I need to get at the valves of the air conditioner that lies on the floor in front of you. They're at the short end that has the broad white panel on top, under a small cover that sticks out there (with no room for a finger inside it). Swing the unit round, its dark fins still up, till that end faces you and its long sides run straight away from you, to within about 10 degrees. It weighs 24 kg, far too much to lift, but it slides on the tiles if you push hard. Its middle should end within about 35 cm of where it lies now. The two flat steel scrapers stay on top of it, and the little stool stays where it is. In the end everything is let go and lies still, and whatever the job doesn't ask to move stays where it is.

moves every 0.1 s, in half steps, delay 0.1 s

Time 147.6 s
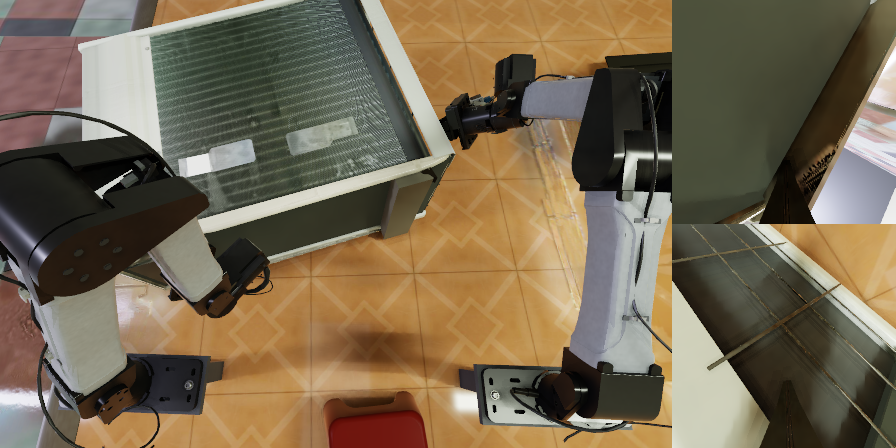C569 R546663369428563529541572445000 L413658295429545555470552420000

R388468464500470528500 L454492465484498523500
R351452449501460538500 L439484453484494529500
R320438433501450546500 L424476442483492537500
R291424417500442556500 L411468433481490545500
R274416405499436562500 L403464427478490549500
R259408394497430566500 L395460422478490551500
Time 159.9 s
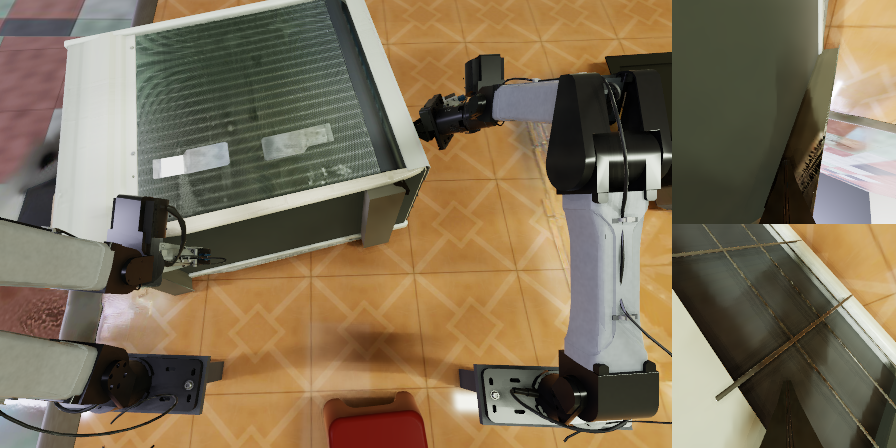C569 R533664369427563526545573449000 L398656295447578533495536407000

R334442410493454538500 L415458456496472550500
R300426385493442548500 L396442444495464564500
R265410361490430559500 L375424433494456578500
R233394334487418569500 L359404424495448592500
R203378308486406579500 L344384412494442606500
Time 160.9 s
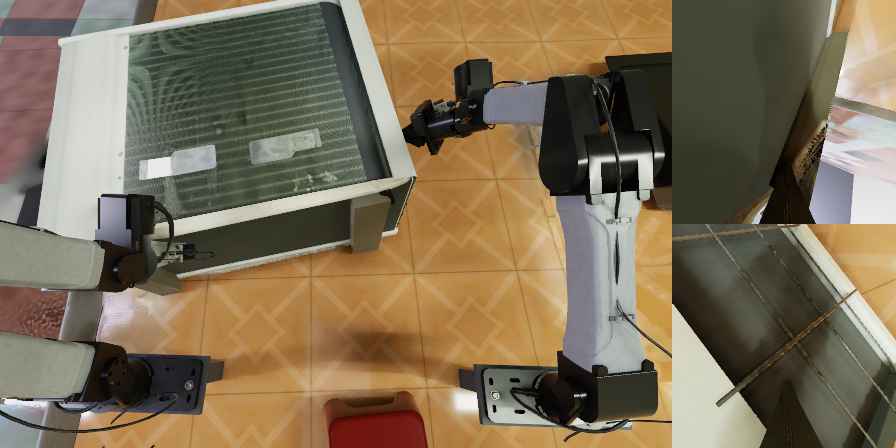C569 R527664365424561520545573448000 L390653294436571529500538408000

R500498504 L504496498
R500498506 L502496500
R500498504
R500496504
R500496504
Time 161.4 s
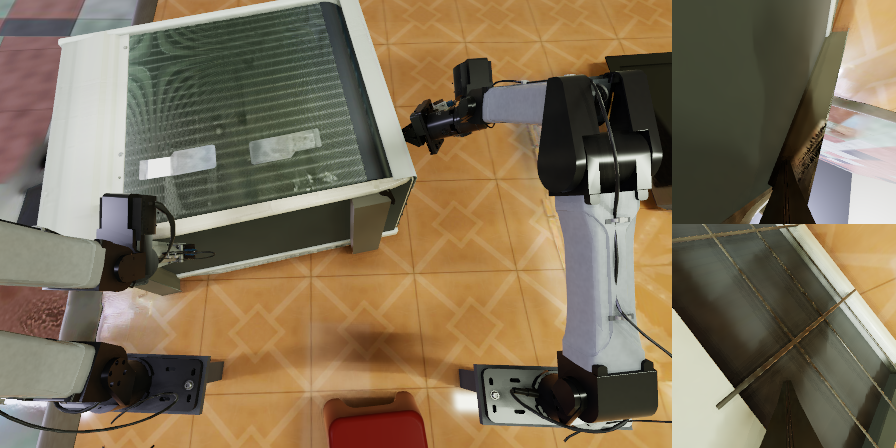C569 R527665365424562519545572447000 L390653293435571529501539408000

R492490501504496502500 L502518496500502498500
R484484499504494504500 L502538494500506494500
R455470489505486512500 L491528485498502502500
R425456479507478519500 L482508479495496508500
R387436460508466531500 L464486473495488518500
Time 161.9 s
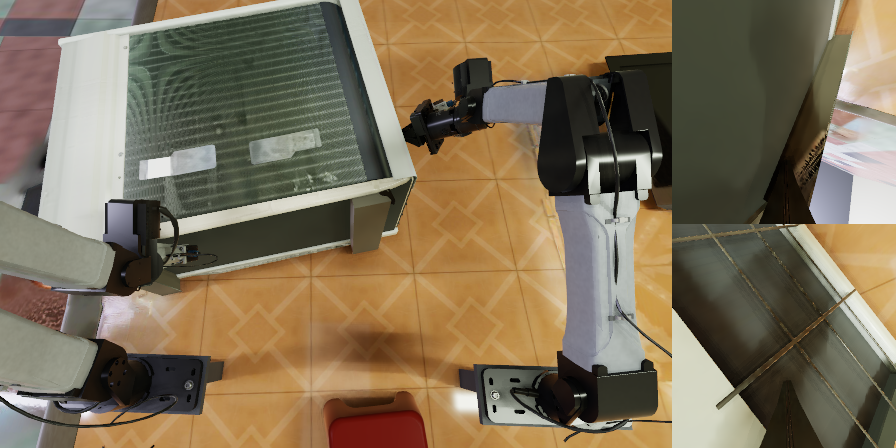C569 R527665365424562519545572447000 L390656294435570531500541409000

R350416443507454541500 L448474468496480528500
R315396420508444551500 L435460461497474538500
R281374400510432561500 L419448456497466546500
R251354374507420571500 L408434447498460556500
R220334349506408581500 L394420440497452566500
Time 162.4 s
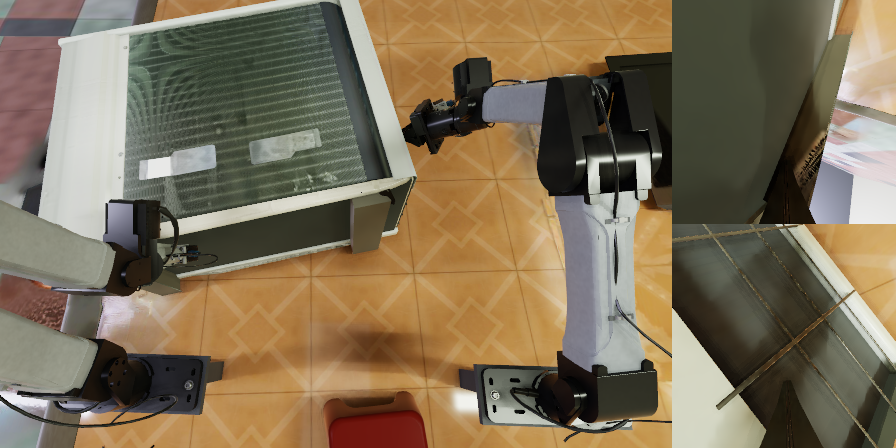C569 R527665365424562519546572448000 L390656294435570531500540409000

R216334349510408581500 L384420441501450562500
R212332347514408581500 L374418447506448559500
R210334349516410581500 L367418450508450555500
R500500500500500500500 L500500500500500500500
R500500500500500500500 L500500500500500500500
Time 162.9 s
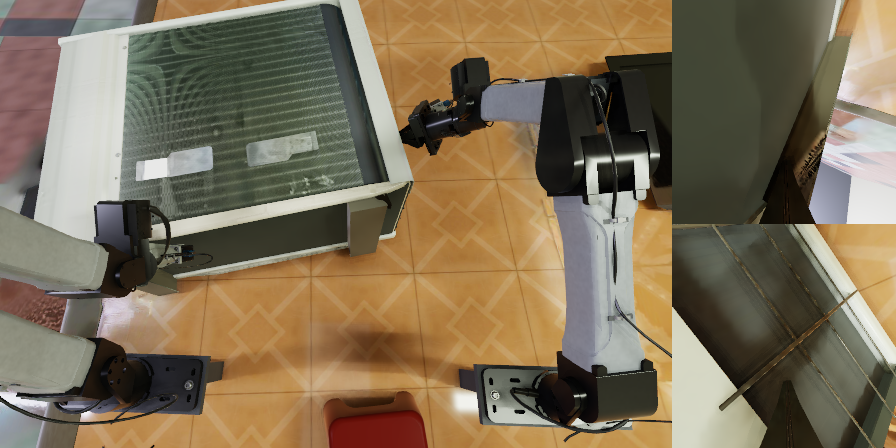C569 R526664363423562516548572450000 L388656294436570530502541409000

R498498502 L502496498
L502496496
L500496498
R498496500
hold
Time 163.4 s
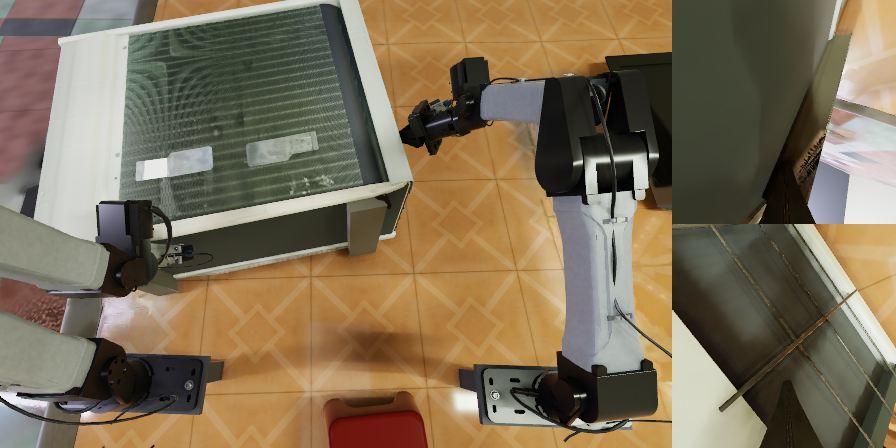C569 R526664363423562515548572450000 L388655293435569530502541409000

hold
R490492499502496504500 L498506498500502498500
R484486497504494506500 L494516498500506494500
R465474491505488510500 L486508497500502500500
R443462486507484517500 L476498494500496506500
R408442473508474527500 L461482491499488516500
R375422459509464537500 L445470488500480526500
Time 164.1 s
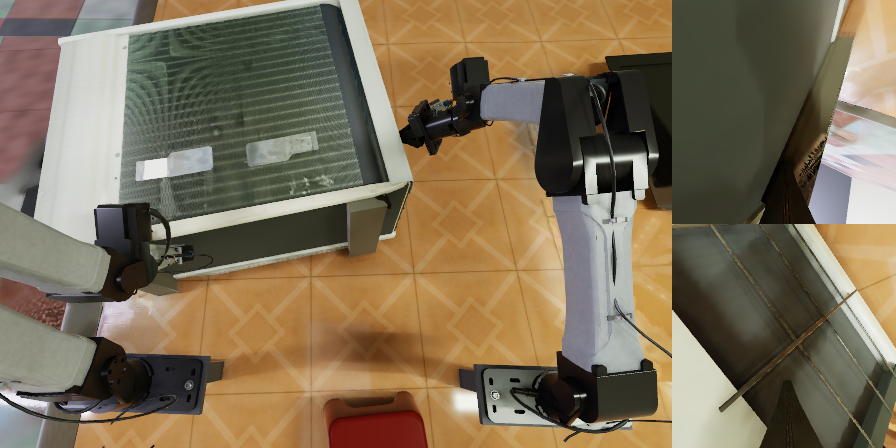C569 R526664363423562515548572450000 L388656294435569532501543410000

R348402445511456545500 L431456485502472534500
R319384431512446553500 L417444480503466542500
R305372422512442557500 L409436477505462546500
R290362411511436563500 L404430475504458550500
R282356406511434565500 L400426473504456554500
R275348401513430569500 L396422470506454557500
R267344395515428569500 L384418473510450555500
R257340390519424570500 L370414474514448553500
R254340386521422570500 L359412478516446551500
R500500500500500500500 L500500500500500500500
R500500500500500500500 L500500500500500500500
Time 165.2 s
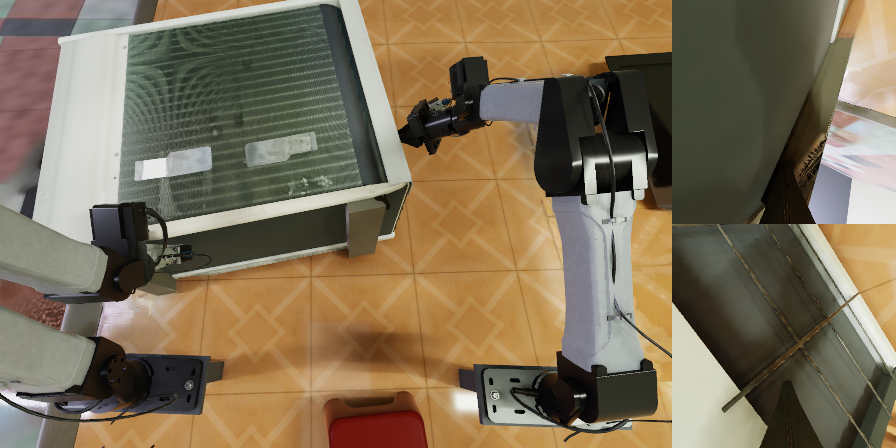C569 R525664363423562515549573452000 L387656294436570532501543410000

R500498502 L504494496502494506500
L504494498502494506500
L500494498504496504500
L500496504
hold
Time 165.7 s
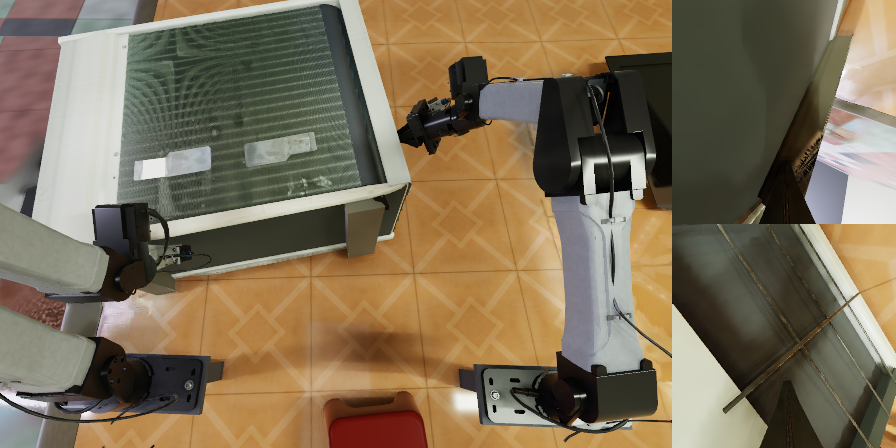C569 R525664363423562515549573452000 L387656293434569531503543410000

hold
R492494499504502500500 L498504504502504496500
R486488499504508498500 L496510506500508494500
R465478487504502504500 L488504503500504498500
R446464472497494510500 L478494500502496504500
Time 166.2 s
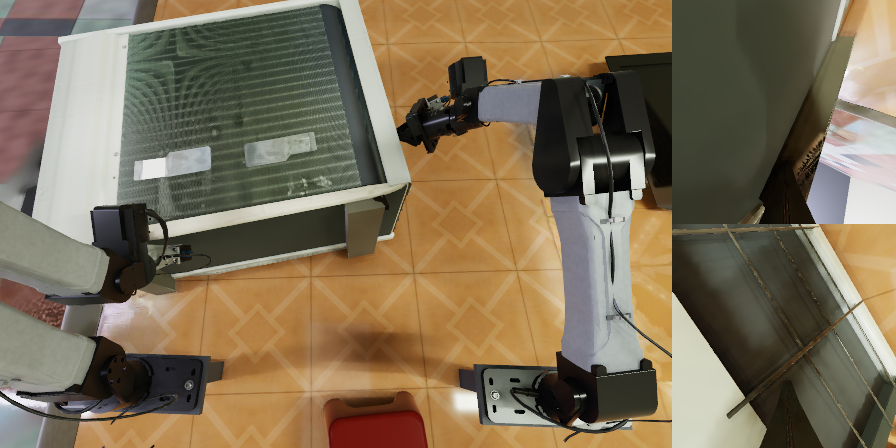C569 R525665365423561519548575455000 L387656293435569533502544410000

R411436459501480518500 L460480495503486514500
R376414447502468528500 L444466492504478524500
R348396433505458536500 L431454487506470532500
R319376419507448547500 L417440484507462541500
R304364408506442551500 L409434481509458545500
R289354398506436557500 L403426479508454551500
R281346394508434559500 L399422477508452553500
R274340387508432561500 L396418474510450555500
R264336383512428561500 L383414477514448553500
R254332376513424563500 L369410478518444551500
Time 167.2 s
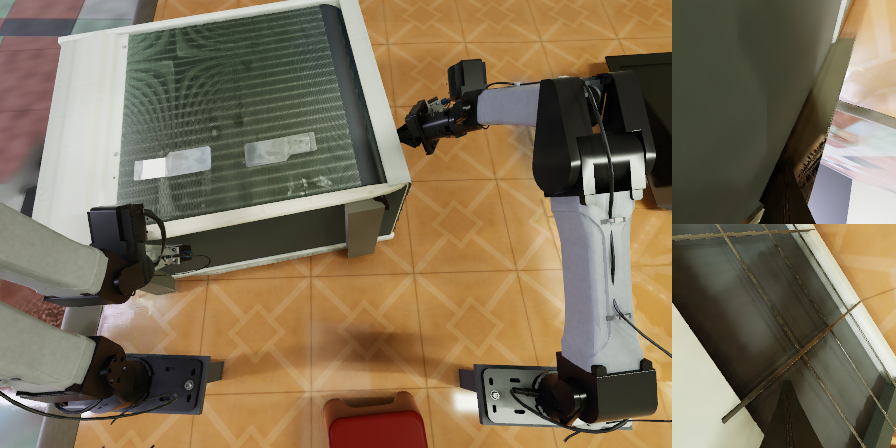C569 R525665365424562520548574453000 L387656294436569533501544410000

R251332374518422561500 L359408480522444550500
R500500500500500500500 L500500500500500500500
R500500500500500500500 L500500500500500500500
R492494499 L493486512510492505500
R492494499 L501492512510496501500
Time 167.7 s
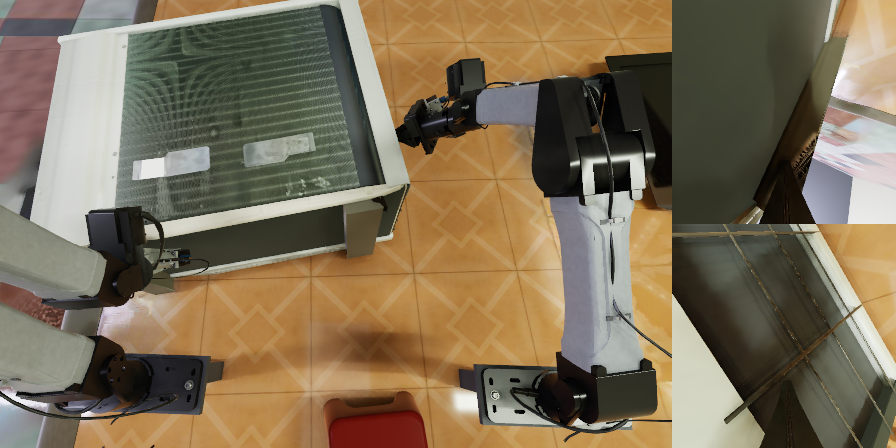C569 R524665365424562520549575456000 L386657292435569532501542409000

R490494499 L499494510508498501500
R490494497 L499494508
R490494497 L499496508
R490494497 L500496506
R490494497 L500496506
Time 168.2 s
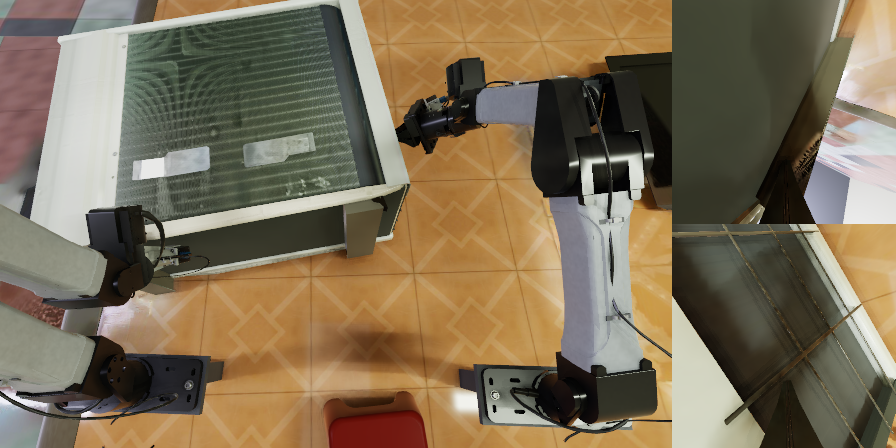C569 R524665365424562519550575456000 L386656293435568532502545411000

R517488481496502504500 L506492494498502498500
R543484465490508501500 L513488485492504497500
R558478414478510500500 L520474475494504494500
R571464381474512500500 L526462474499502488500
R577446373476514496500 L521448485518496479500
R581442378480516493500 L518444499534490472500
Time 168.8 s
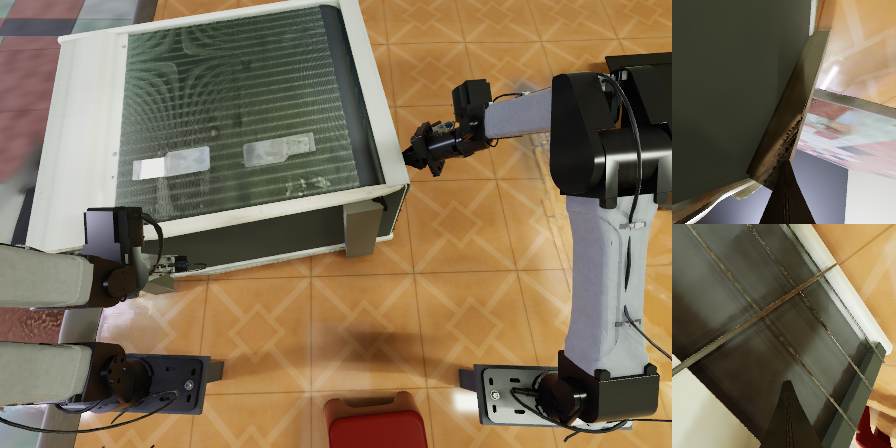C569 R527666347423563509548567444000 L387651286435571526503537407000

R585450378500510472500 L513436509545484465500
R591462376515504453500 L512434507547480457500
R583472382539488429500 L502426522544470447500
R572482389555472412500 L497414546543464439500
R532496396567448403500 L480434577539452429500
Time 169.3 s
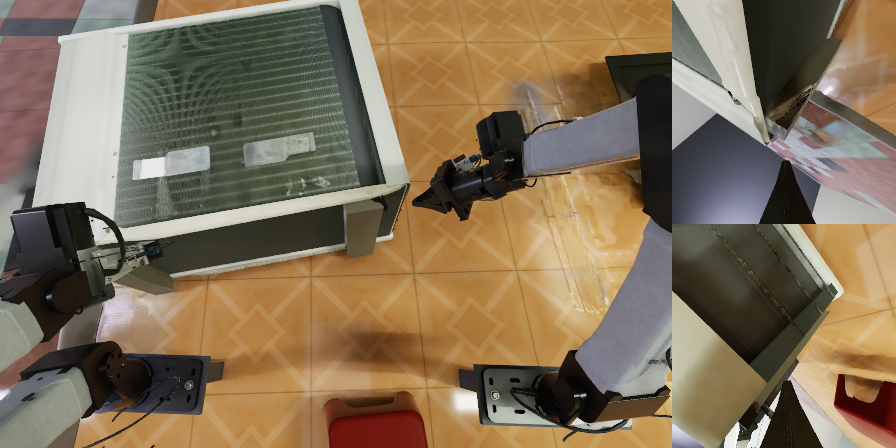C569 R533657317434575506562559448000 L384636283440575527528552419000

R507506404574432399500 L467464594540442419500
R493512427579426401500 L450492609545434405500
R494510449583426406500 L443504616552426395500
R481506483591430410500 L434494634566422393500
R467500508596432415500 L433488644574422391500
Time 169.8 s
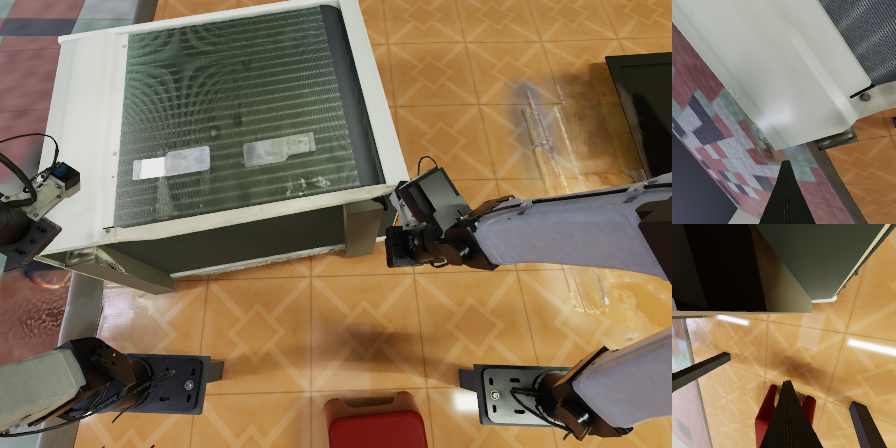C569 R517658292467593517593529522000 L368631297467592519583538459000

R450498528602442421500 L433484646576426389500
R439500544606452423500 L435480648578430387500
R429492595605478437500 L433472648576436387500
R432484635602500449500 L435466646575442385500
R479474653579522466500 L443476644568458393500
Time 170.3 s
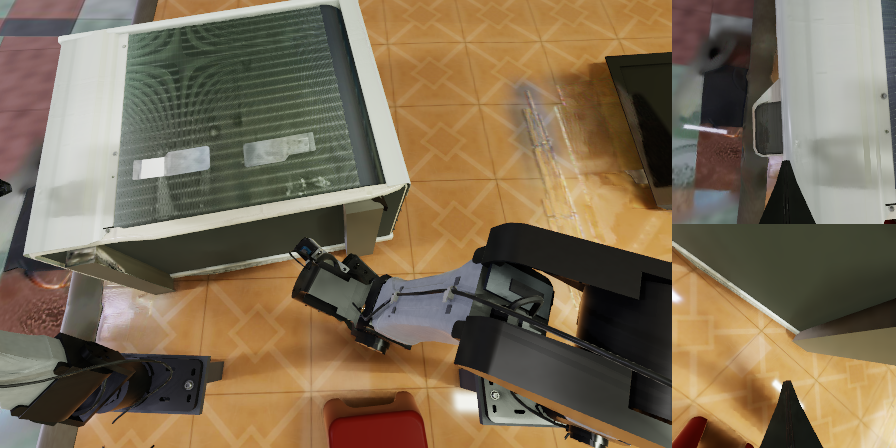C569 R495663285482585549570476568000 L347634318502590544599492514000

R525466648558534478500 L456488641563470400500
R555458626539538487500 L480520637552488418500
R570462615531538492500 L497546630545498433500
R575468596525536494500 L510574605534506448500
R576472582521532493500 L526594586525510458500
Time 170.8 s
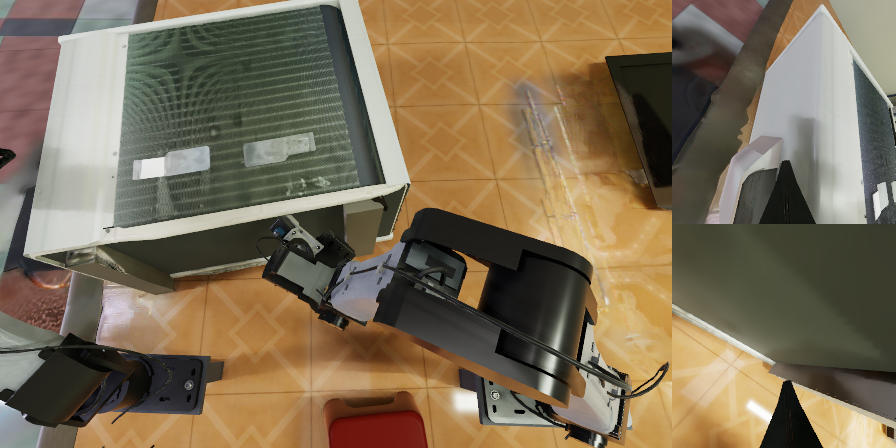C569 R488664304493570571569451554000 L331645345528565571573438528000

R571474571519530493500 L536580563518512469500
R571474571517530493500 L533560545516510477500
R571474569517530493500 L530528530517510483500
R569474569516530495500 L526512526517510485500
R569474569516530495500 L533504520517510485500
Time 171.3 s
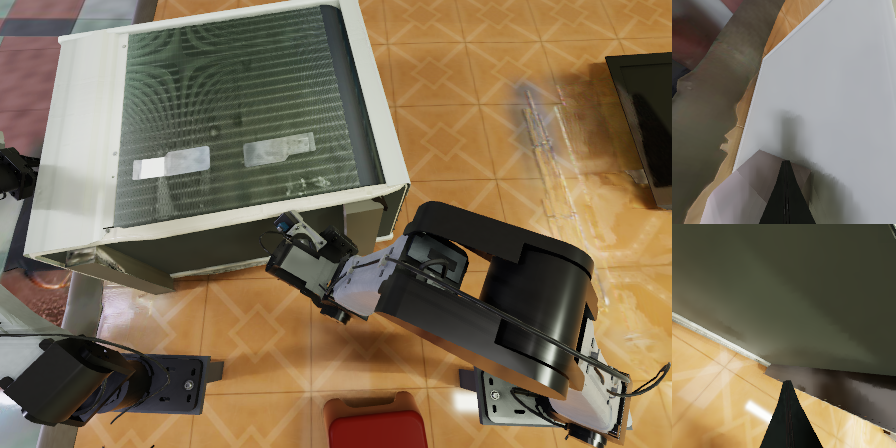C569 R489664305495569572569450553000 L334666352537561570564429528000

R569474569516530495500 L539506515513510483500
R569474569516530495500 L546504507511510483500
R569474569516530495500 L550504506511510481500
R569474569516530495500 L550504504509510481500
R569474569516530495500 L550504504509510481500
R569474569516530495500 L550506504509510481500
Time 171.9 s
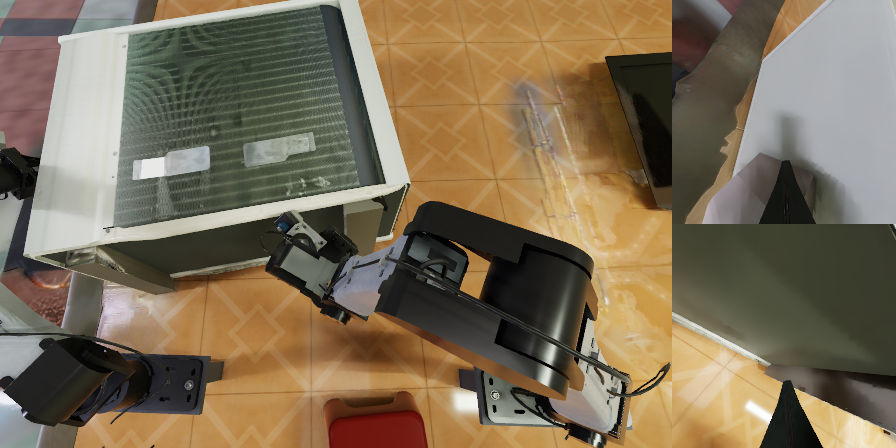C569 R489664305495569572569450553000 L334666352537560571564428528000

R569474569516530495500 L550504504509510481500
R569474569516530495500 L550504504509510481500
R569474569516530495500 L550504504509510481500
R569474569516530495500 L550506504509510481500
R569474569516530495500 L550504504509510481500
R569474569516530495500 L548504503509510483500
R569474569516530495500 L546504503509510483500
R569474569516530495500 L546504503509510483500
R571474569516530495500 L546504503507508482500
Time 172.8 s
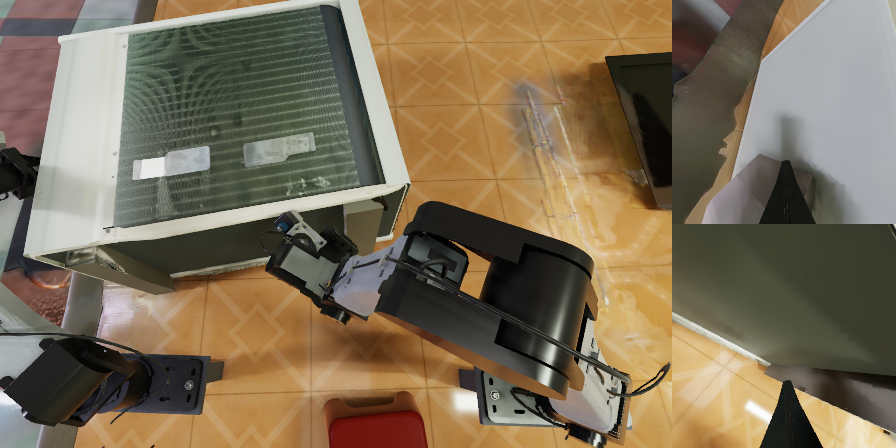C569 R489664305495569572569450553000 L334666352537559571564428526000

R569474569516530495500 L546506503507508482500
R569474569516530495500 L546506503507508482500
R569474569516530495500 L546506501505508482500
R569474569516530495500 L546506501505508482500
R569474569516530495500 L546506501505508482500
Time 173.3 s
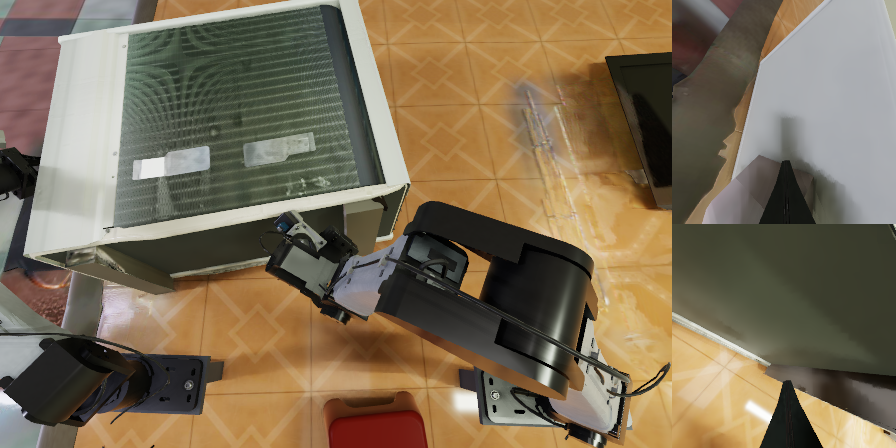C569 R489664305494569572569451553000 L334666353537559572565428525000

R569474569516530495500 L546506501505508482500
R500500500500500500500 L500500500500500500500
hold
R507498509
R522488526506510498500 L506496502
R533482541510516497500 L508494503504502494500
R535482543512518497500 L508492505504502496500
R535480545514518497500 L508492505504502496500
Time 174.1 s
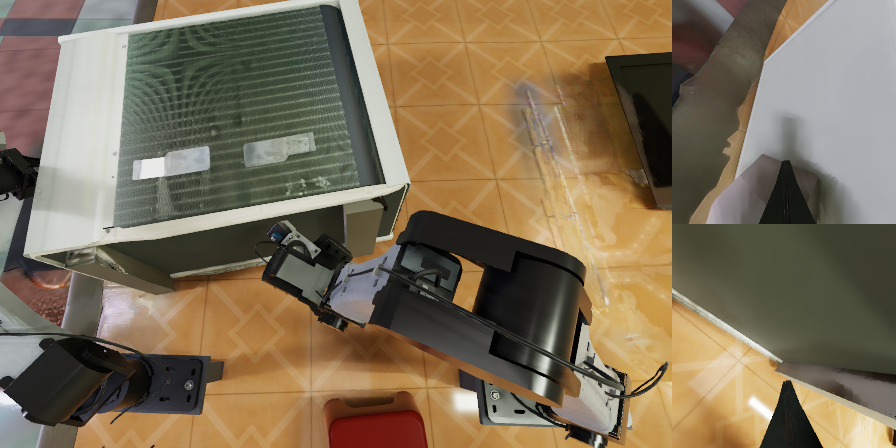C569 R485666301489573567566455560000 L333667352536561571565430528000

R535480545514518497500 L508492503504502496500
R545476547516520495500 L510492503504502494500
R552470552519524493500 L510492503504502494500
R566464557525530490500 L510494503504502494500
R580456562533534486500 L510492503504502494500
R587450569535538487500 L516496505507506492500
R595450569533540486500 L522498508507508490500
R597454569529540490500 L527500508511510485500
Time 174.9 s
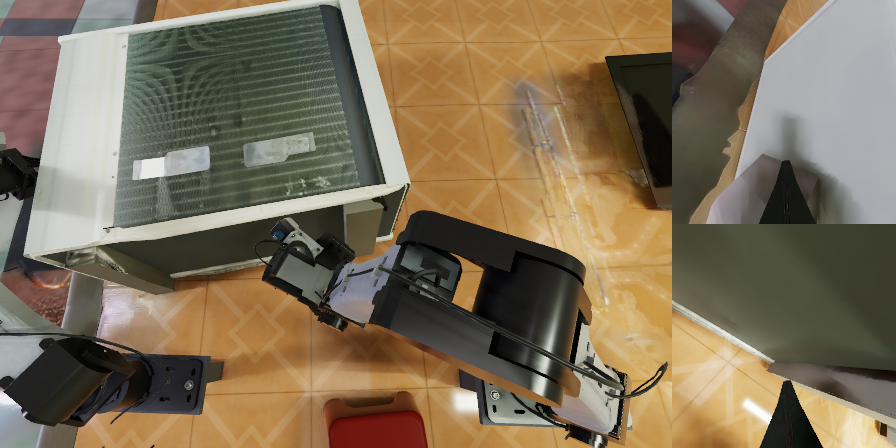C569 R488665303495569572566448554000 L333667352536561571565430528000

R599456573525538494500 L535506511515514481500
R595460571520536495500 L543508509513514481500
R587460569520534495500 L550512506511512483500
R579456574522536500500 L552514498507510482500
R578456580522536500500 L559516492504510478500
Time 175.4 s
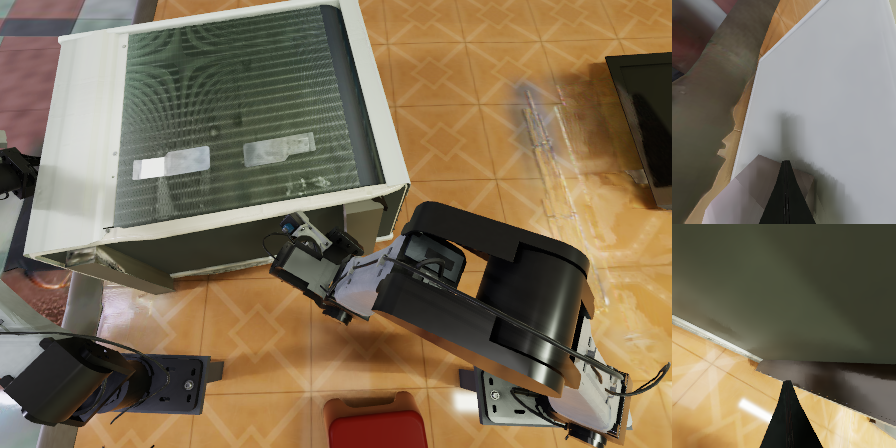C569 R493665306501567574567445549000 L334667353539558571564427524000

R578456580522536500500 L557516490502510478500
R579456578522536500500 L557518492500508478500
R579456578522536500500 L555518492500508478500
R579456578522536500500 L555518492500508478500
R579456578522536500500 L555518492500508478500
R579456578522536500500 L555518492500508478500
R579456578522536500500 L555518492500506478500
R579456578522536500500 L555518492500506478500
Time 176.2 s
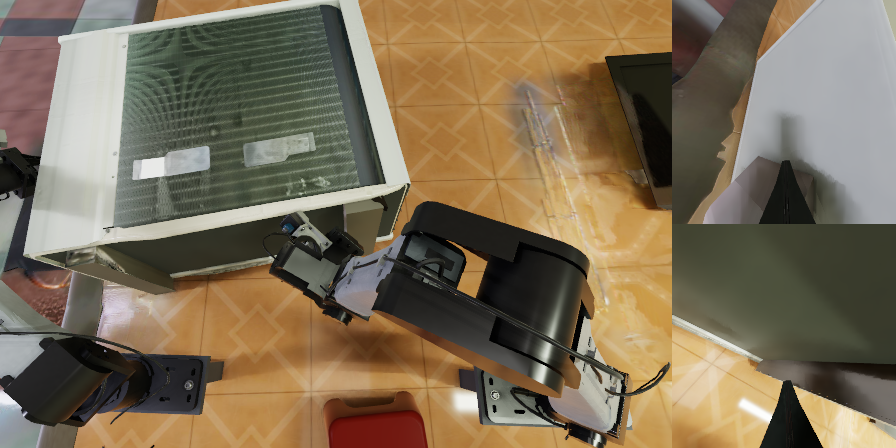C569 R493665306501567574567445549000 L334666353539557572565427522000

R579456578522536500500 L555518492500506478500
R579456578522536500500 L555518492498508476500
R579456578522536500500 L555518492498508476500
R579456578522536500500 L553518492498506476500
R579456578522536500500 L553520494500506478500
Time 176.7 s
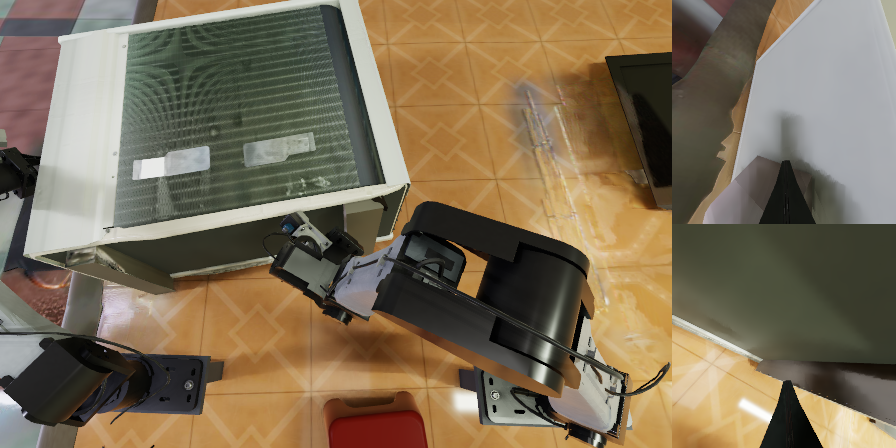C569 R493665306501567574567445549000 L334666353540558572565428522000

R500500500500500500500 L500500500500500500500
hold
R509496511
R522488526508510499500 L506498500
R531482538512516497500 L506496502
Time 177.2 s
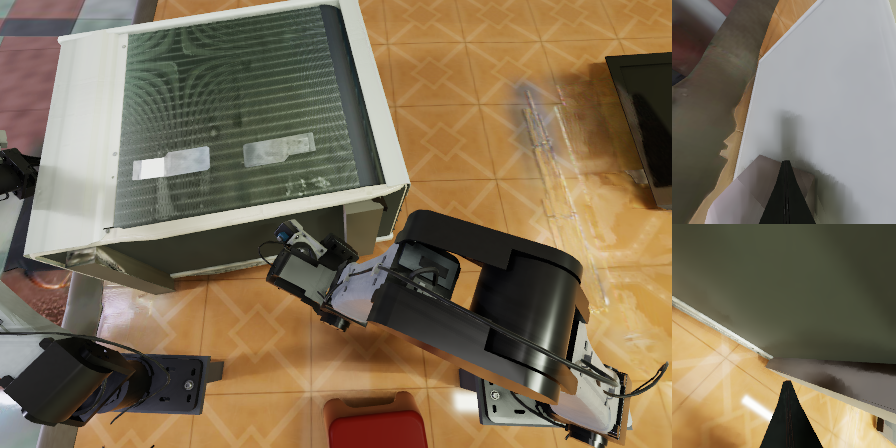C569 R490667302496571570565449556000 L334667353539559571566429524000

R533480541512516497500 L506496502
R535480541514516497500 L506496502
R535480541514516497500 L506496502
R537478541514518497500 L506496502
R537470537516528507500 L506496502
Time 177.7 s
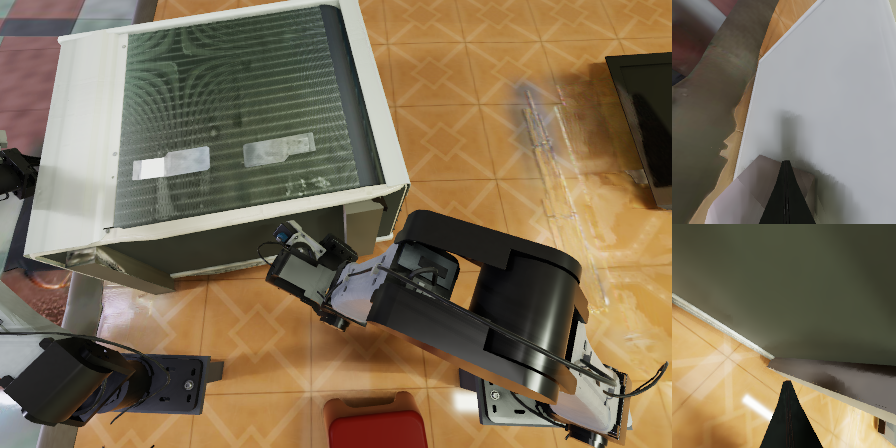C569 R489667302495572570565449557000 L334667353539559571566429524000

R538462533517538517500 L506496502
R538454527518556533500 L506496502
R538444527521568546500 L506496502
R538434535524578556500 L506496502
R537426545528584562500 L506496502
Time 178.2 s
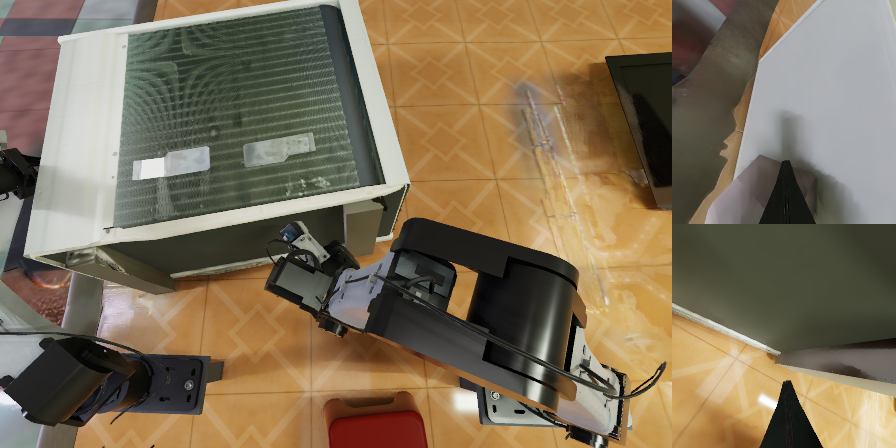C569 R490668298498573569579459546000 L334667353539559571566429524000

R536424553531588564500 L506496502
R532424556535588567500 L506496502
R530424562537588569500 L504496502
R533426567539590569500 L504496502
R545432577539590567500 L504496502
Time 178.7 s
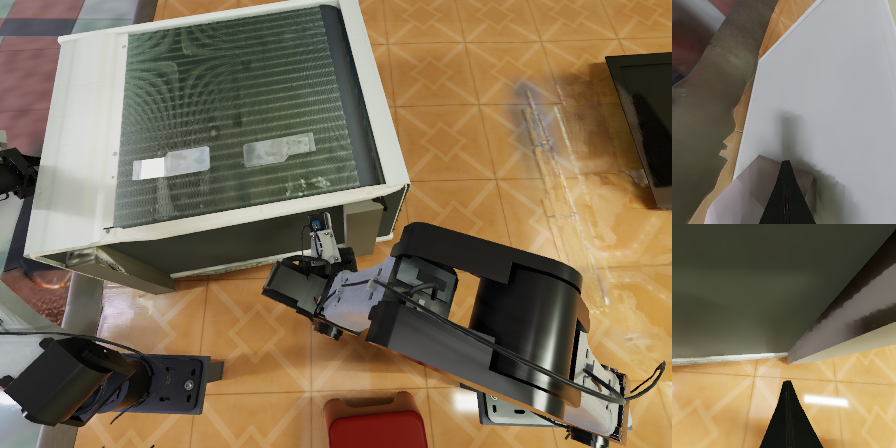C569 R492665299504570572599487506000 L334667353539559571566428523000

R554436588540590563500 L504498502
R562442589535574545500 L504498502
R570448591532560526500 L504498502
R568452583527546512500
R565456577526536506500
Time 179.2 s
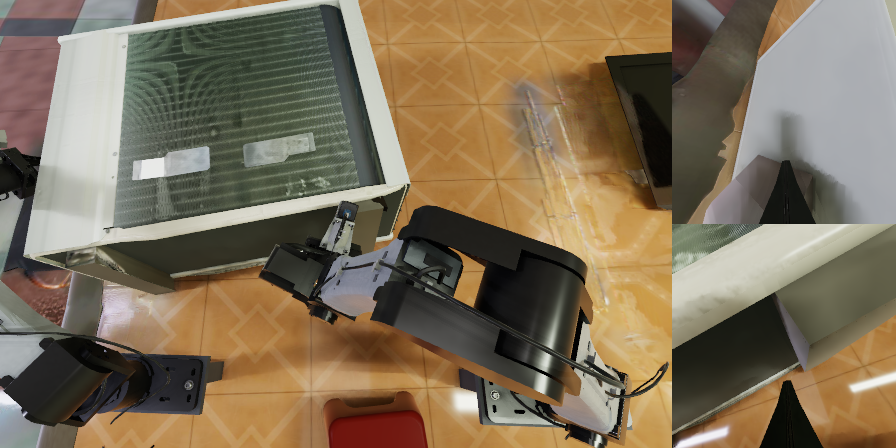C569 R494662305510567574595516473000 L334666353539558571565428523000

R561458571524532502500
R559458568524530500500
R554460560522526498500
R550460554522524498500
R551462550522524496500
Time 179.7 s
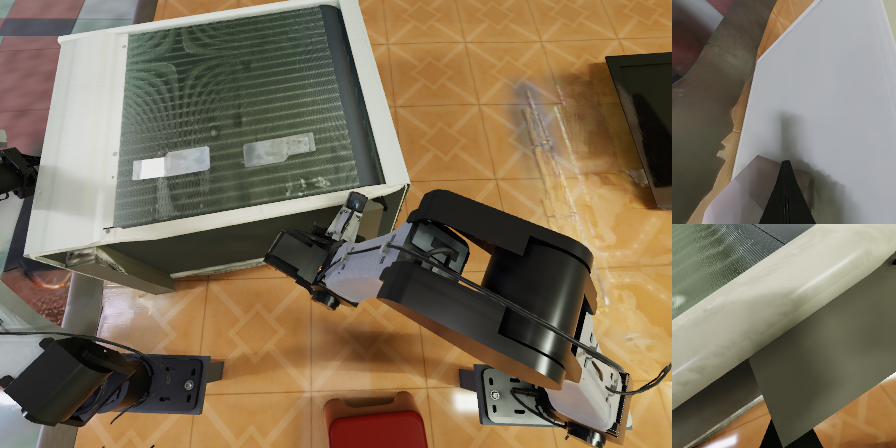C569 R497661310513566574592520466000 L334666353540558571565428523000

R551462550522524496500
R551462550522524496500
R553464550520522495500
R553464548520522495500
R551466546521520493500
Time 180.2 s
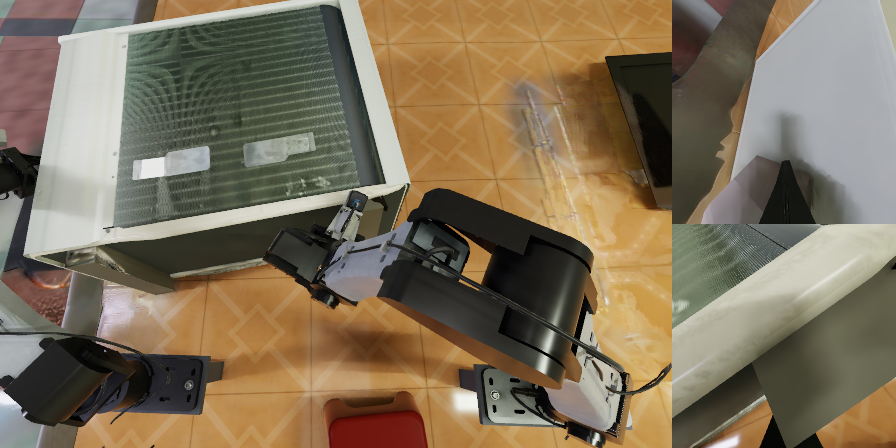C569 R496661310513566574591521465000 L335666353540557572565427522000

R551466544521520493500
R551466544521520493500
R551466544521520493500
R551466544521520493500
R553466544521520491500
R553466542521520491500
R553466542521520491500
R553466542521520491500
R553466544521520491500
R500500500500500500500
R500500500
R504498502
R508494507
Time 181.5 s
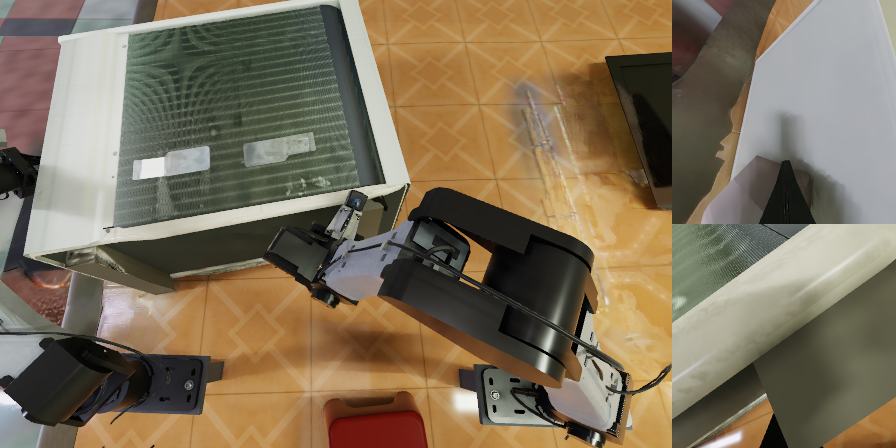C569 R496661310512567574591523465000 L335666353540557572565427522000

R509492509506504496500
R511490511506504496500
R511490511508504497500
R521488516508506495500 L515508493500502496500
R533486520511508493500 L529514486500502494500
R554484530513514487500 L552532480497504486500
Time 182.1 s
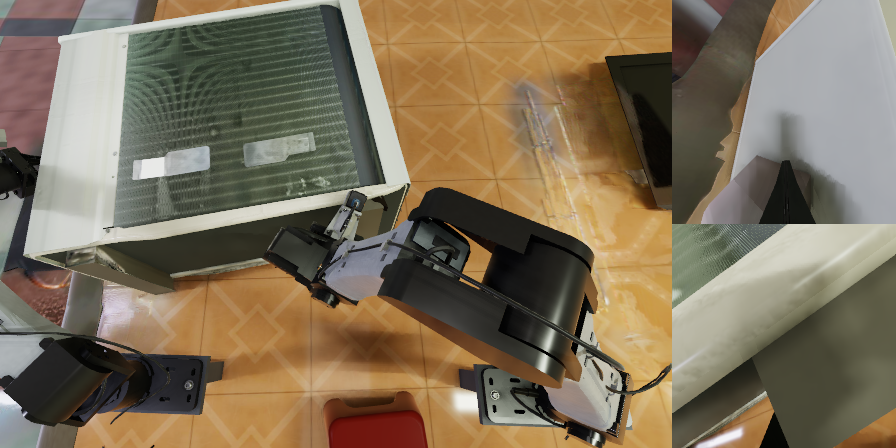C569 R495662310511568573591523465000 L334666353539557572566428521000

R577484538518518479500 L572544473490506475500
R611480544524526468500 L605570464479510460500
R648476555529536458500 L636590454474512448500
R682470563534544446500 L665608444466514437500
R712464570541550439500 L691630432457514429500
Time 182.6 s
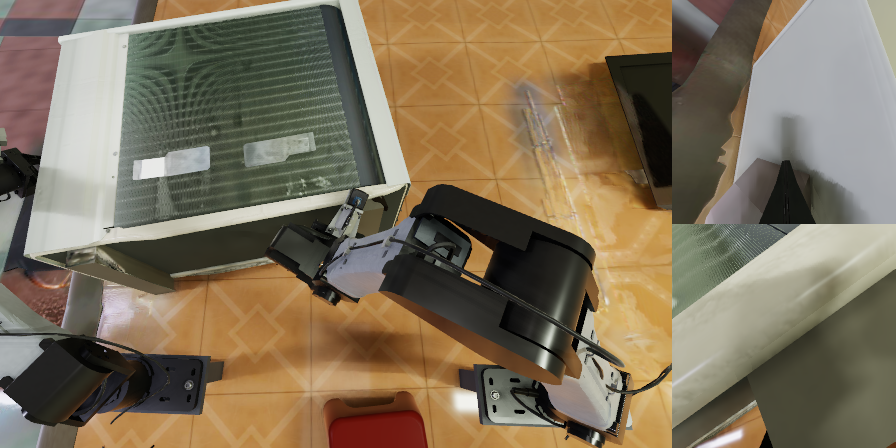C569 R496662311512568573591523464000 L336665353540555573568428517000

R724462568543554433500 L700640426453512424500
R500500500500500500500 L500500500500500500500
R500500500 L500500500500500500500
R504502504 L502504500
R510500507504504494500 L502504500
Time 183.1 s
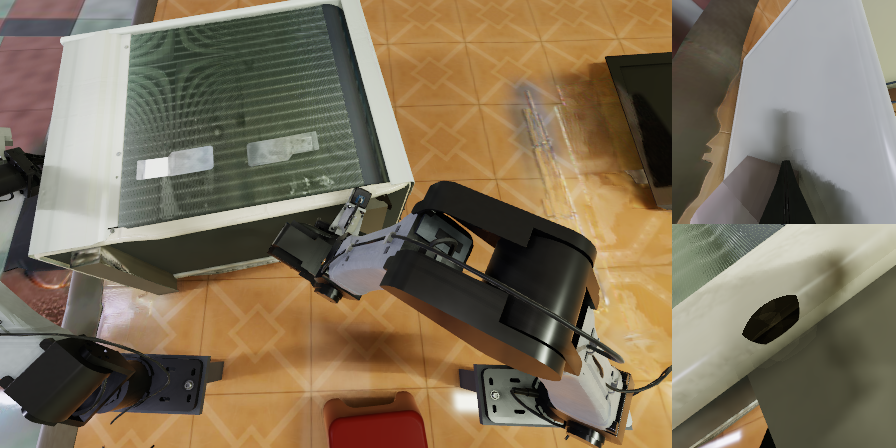C569 R497662311513568572591521464000 L339664352545553572564425516000

R511496509506506494500 L502504500
R511494509506506494500 L502504500
R511492511508506497500 L502504500
R509492513508506497500 L502504502
R511492511508506497500 L502504502
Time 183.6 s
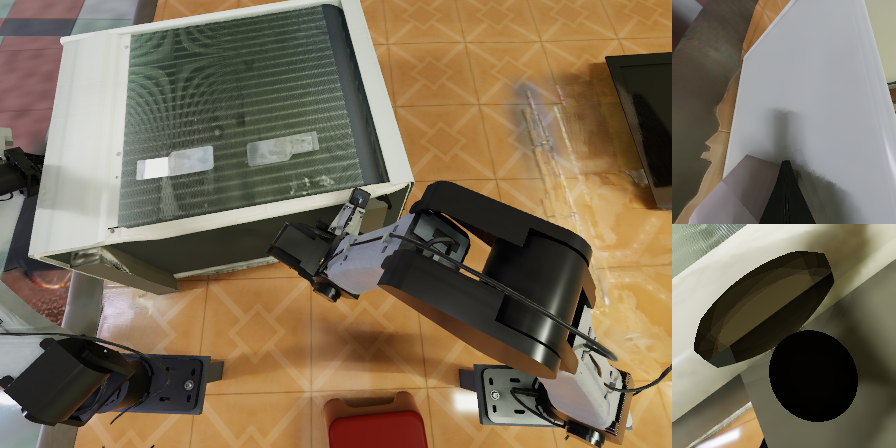C569 R498663311513569571591520463000 L339664352546553571563424517000

R511492511508506497500 L502504502
R511492511508506497500 L502504500
R511492511508506497500 L502504500
R511490511508506497500 L496504504501508512500
R511490511508506497500 L492506505504516526500
R511490511508504497500 L489512507507532547500
R511490511508504497500 L486520505509542563500
R513492511508504497500 L486530501511552569500
R511490511508504497500 L486534497511554569500
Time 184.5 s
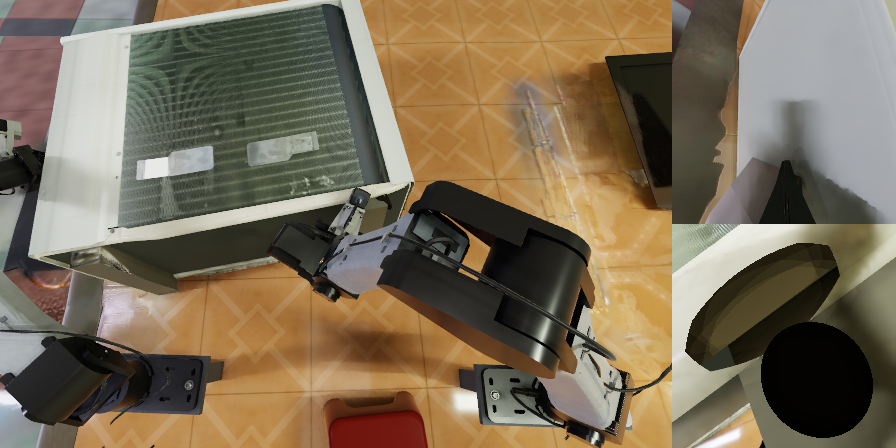C569 R497663311513569571591520463000 L341666354547560565576435505000

R513492511508504497500 L489538491506542551500
R513492509506504494500 L495544484500526532500
R513492509506504494500 L500542478495514516500
R513492509508504495500 L506542472491508507500
R511490509508504495500 L506540472490504505500
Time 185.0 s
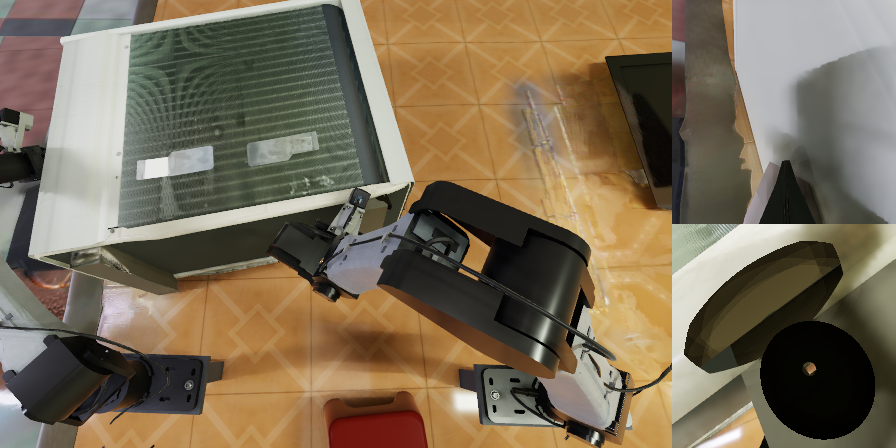C569 R497663311513569571591521463000 L341667355545566560587454485000

R513490509508504495500 L506540472488502503500
R513490511508506495500 L508540471488502501500
R513490511508506495500 L508540471486502501500
R513490511508506495500 L508540471486502501500
R513490513508506497500 L508540471486502501500
